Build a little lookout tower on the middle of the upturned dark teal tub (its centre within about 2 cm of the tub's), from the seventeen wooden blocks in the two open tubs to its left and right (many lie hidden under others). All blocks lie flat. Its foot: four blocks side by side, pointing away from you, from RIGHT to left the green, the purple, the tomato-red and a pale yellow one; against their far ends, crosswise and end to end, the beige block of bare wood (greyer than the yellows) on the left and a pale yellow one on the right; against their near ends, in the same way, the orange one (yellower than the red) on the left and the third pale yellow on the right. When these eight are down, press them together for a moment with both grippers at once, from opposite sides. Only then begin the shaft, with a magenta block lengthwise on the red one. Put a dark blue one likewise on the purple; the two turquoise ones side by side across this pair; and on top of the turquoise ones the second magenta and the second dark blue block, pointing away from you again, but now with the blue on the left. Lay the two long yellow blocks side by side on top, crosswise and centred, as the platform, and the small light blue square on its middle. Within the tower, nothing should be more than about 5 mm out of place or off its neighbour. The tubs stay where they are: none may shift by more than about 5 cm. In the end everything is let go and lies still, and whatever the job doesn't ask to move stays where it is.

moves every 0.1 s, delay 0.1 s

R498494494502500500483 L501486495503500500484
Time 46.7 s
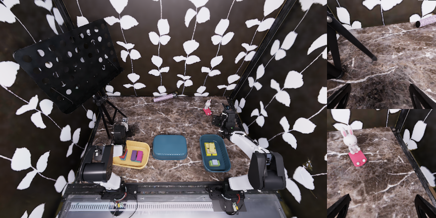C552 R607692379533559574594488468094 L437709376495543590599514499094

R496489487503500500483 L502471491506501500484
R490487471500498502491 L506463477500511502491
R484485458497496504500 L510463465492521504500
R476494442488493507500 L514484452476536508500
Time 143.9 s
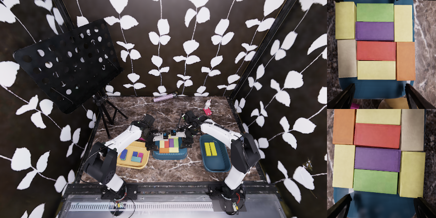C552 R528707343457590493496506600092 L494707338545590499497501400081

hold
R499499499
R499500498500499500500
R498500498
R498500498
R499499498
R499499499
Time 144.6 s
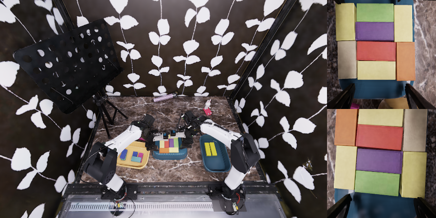C552 R527707342457590492495506600092 L494707338545590499497501400081

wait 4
R504496500 L496496500
R508492500 L492492500
R508482500501502501492 L492485501500496500500
R507472501503505502492 L495477502501493500500
R517462502505514503495 L489474511501480501500
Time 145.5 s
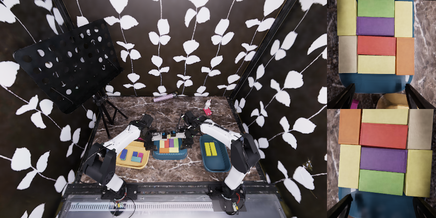C552 R528707341458590491495508600087 L491706338544590499499500400081

R528458501506523503500 L479475521501468503500
R546471500504539501500 L466486530498452506500
R559489496501550500500 L458497536496441508500
R564505497498559499500 L455502540495433508500
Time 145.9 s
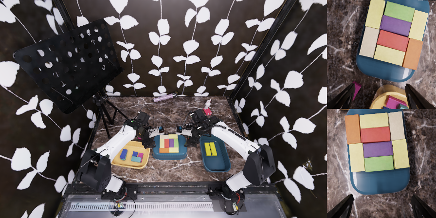C552 R537695340456589506518502598085 L485700342541591511529499404081

R563509503498565499500 L453503542495429507500
R562508508498568499500 L453508542496432506500
R564508509498571499500 L455513542497436506500
R565509508498568499500 L468524534499453505500
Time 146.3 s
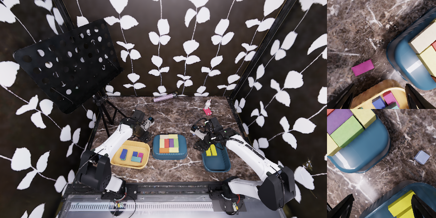C552 R558698338469592526571504570085 L473702351523594524580496441081

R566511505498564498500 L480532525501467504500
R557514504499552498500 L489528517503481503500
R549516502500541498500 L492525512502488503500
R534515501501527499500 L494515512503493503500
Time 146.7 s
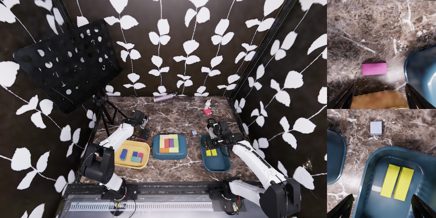C552 R577702338490594533598504519085 L467710356513596526595496468081

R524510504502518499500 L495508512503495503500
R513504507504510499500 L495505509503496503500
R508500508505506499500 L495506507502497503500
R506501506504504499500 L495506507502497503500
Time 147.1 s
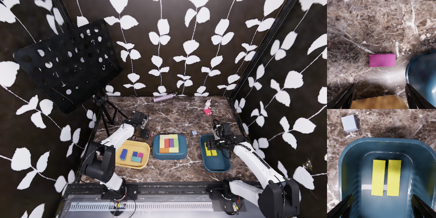C552 R583705337496595532600503502085 L468711357513595528595496471081

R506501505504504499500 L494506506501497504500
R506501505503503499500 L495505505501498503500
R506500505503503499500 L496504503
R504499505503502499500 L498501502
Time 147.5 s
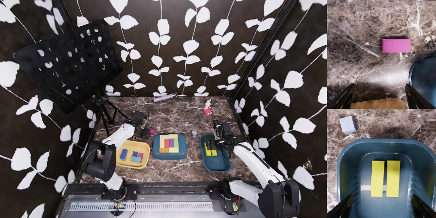C552 R584705337497594533600503500085 L467713359510595529596498472081

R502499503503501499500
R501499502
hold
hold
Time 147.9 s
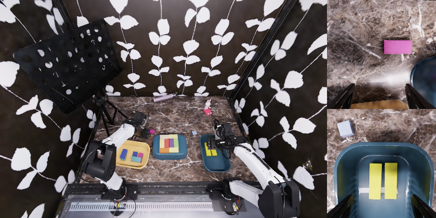C552 R585705338498593536600502498085 L466713359509595530596499473081

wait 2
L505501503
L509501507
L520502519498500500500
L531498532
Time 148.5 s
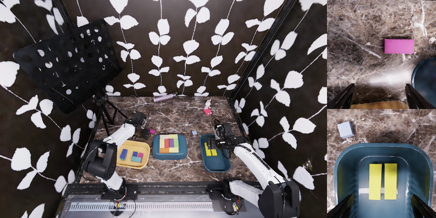C552 R585705338499593536600502498085 L466715359509596528596499474081

L536495536500499499500
L535496531
L524496519
L517497512
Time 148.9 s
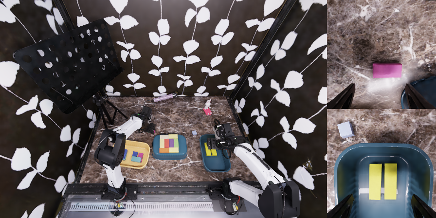C552 R585705338499593536600502498085 L476716371509596527597498474081

L510500504498500501500
L507502501497500501500
L505507499497501502500
L505510499496501502500
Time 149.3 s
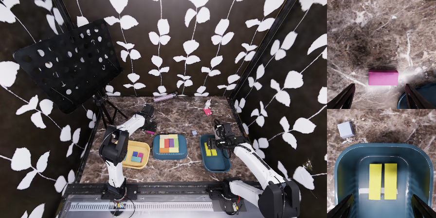C552 R585705338499593536600502498085 L478717373509596526597498476081

L505512499496501502500
L505514500497501502500
L506512500497501501500
L506509501
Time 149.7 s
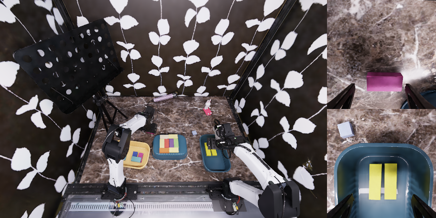C552 R585705338499593536600502498085 L478722372507598521597499476081

L507506502499501501500
L507504503
L507502503
L507498503
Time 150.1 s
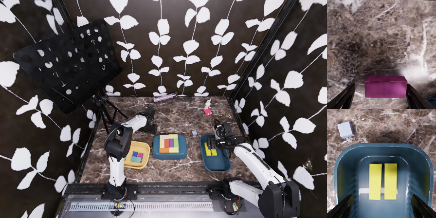C552 R585705338499593536600502498085 L478726372505598518597499476081

L507498503
L507498503
L507498503
L507498503
L506498502
L504498502
L501498501
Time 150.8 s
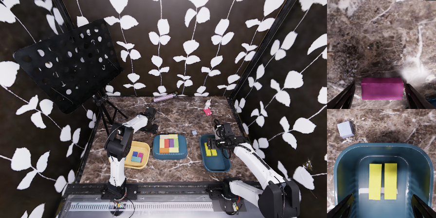C552 R585705338499593536600502498085 L479726372505598519597499475081

hold
hold
hold
L499500499499500500472
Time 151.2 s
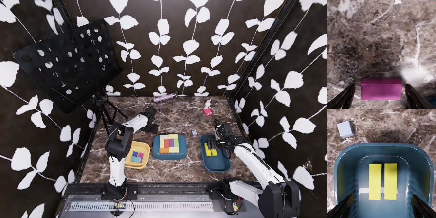C552 R585705338499593536600502498085 L479725373506598520597499475081

L499500499499500500472
L499500499499500500485
L499500499499500500492
L499492499500500500492
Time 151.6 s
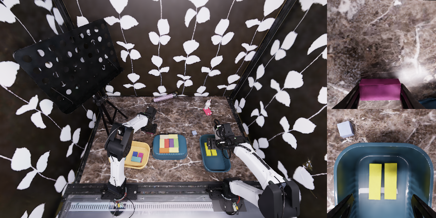C552 R585705338499593536600502498085 L479725373506598519597499475061

L500484500501500499492
L500466501
L500449501
L501433499502508499490
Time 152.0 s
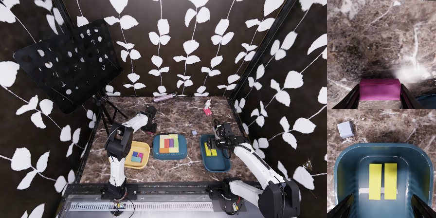C552 R585705338499593536600502498085 L479722373505598518597500475061

L501424495503515499490
L509435480503531500490
L517451467502545500490
L526474455500557501490
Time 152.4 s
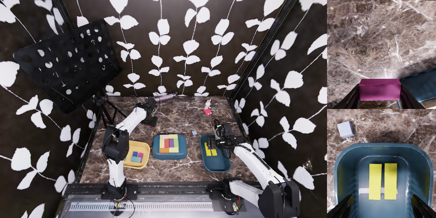C552 R585705338499593536600502498085 L481703374508597522592501461061

L535487451500566501490
L539494449502570500490
L539496448503571500490
L541496447503563498490
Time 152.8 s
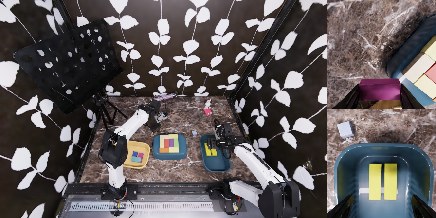C552 R585705338499593536600502498085 L491700361517598514554503416061

L544497446502555497490
L538501451500537497490
L532504457498522498490
L520502470498510498490
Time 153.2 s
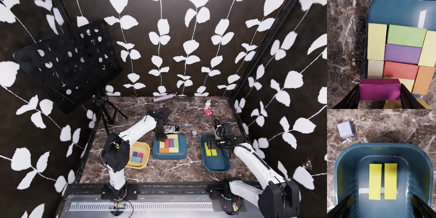C552 R585705338499593536600502498085 L503701348520598505509503400061

L514499480499504497490
L507498488499502497490
L504497492500500497490
L502496494500500497490
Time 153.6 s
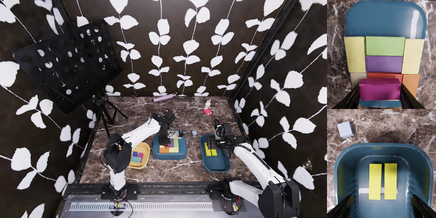C552 R585705338499593536600502498085 L508703342519598501500501400061

L502496494500500497490
L502495494500501497490
L502495494500501497490
L502495494500501497490
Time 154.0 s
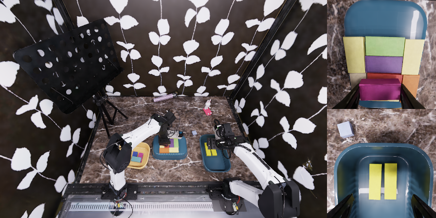C552 R585705338499593536600502498085 L508703341519598501500501400061

L503494496500500497490
L503496498
L502499499
hold
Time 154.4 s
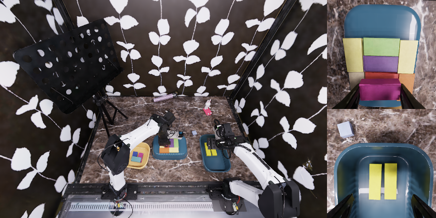C552 R585705338499593536600502498085 L508702340522598502500502400061

hold
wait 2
L500502500499501500490
L500504500
L501505500
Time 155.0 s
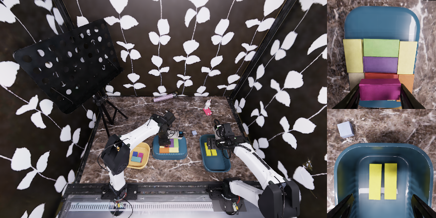C552 R585705338499593536600502498085 L509702340523597501500501400061

L501506500
L501507500498501501490
L501507500
L501507501
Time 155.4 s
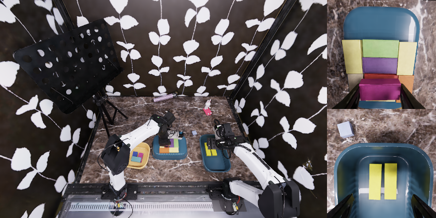C552 R585705338499593536600502498085 L509702340523597501500501400061

L501508501
L501508501
L501508501
L501508501
L500508501
L501507501
L501504501
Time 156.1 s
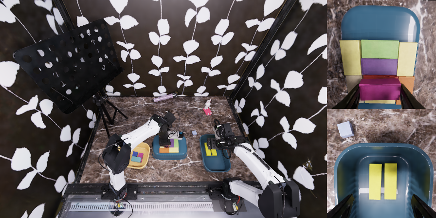C552 R585705338499593536600502498085 L509704340522597500500500400061

hold
hold
L500498501
L500498501
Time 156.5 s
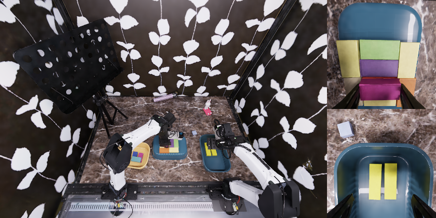C552 R585705338499593536600502498085 L509705340522598499499499400061

L501498501
hold
hold
L500499501500500500515
L500499500500500500515
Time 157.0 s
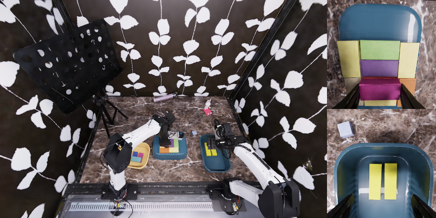C552 R585705338499593536600502498085 L509704340522598499499499400063

L500500500500500500511
hold
L499493500
L499485500
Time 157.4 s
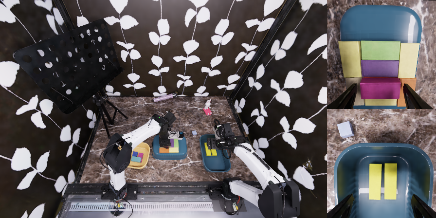C552 R585705338499593536600502498085 L509704340522598499499500400075

L495470499501500500500
L490459496502501500500
L471465491503501500500
L453471487505502500500
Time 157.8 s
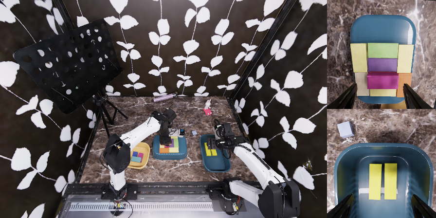C552 R585705338499593536600502498085 L510697341524597501498501400075

L432483483507504501500
L418494483508505503500
L414506484508507504500
L415513485509509505500
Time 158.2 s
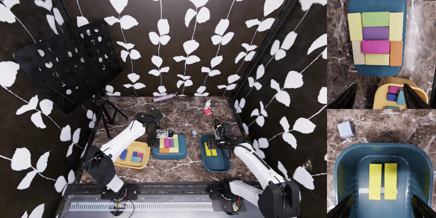C552 R585705338499593536600502498085 L490691336524597506497507400075

L417517486509511505500
L419519487509513505500
L423519487508513505500
L427520486506514504500
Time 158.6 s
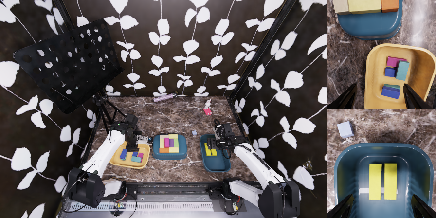C552 R585705338499593536600502498085 L465695332520597511494513401075

L442523487504514502500
L456525488503514501500
L475521491503513500500
L486516493503510499500
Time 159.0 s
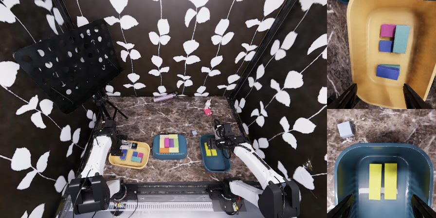C552 R585705338499593536600502498085 L441703329517598514487516402075

L494510496502507499500
L498507496501504499500
L501505495
L501505494
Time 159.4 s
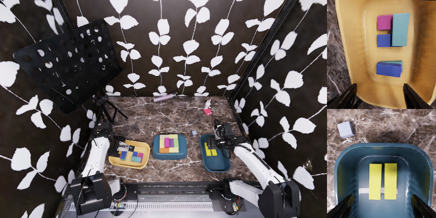C552 R585705338499593536600502498085 L438705330518597517480520404075

L501505492
L501505492
L500504493
L500501496
